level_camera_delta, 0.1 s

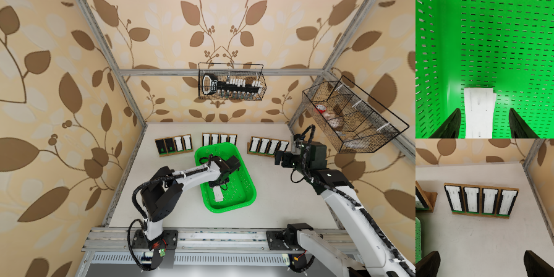R 370 564 362, 7 63 78, 100 -1 -9, 94. L 43 738 304, -4 97 23, 95 -3 30, 54. Camera 792, -1 77 63, 100 1 0

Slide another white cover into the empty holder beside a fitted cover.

R500500500500500500501 L494525496496501503501
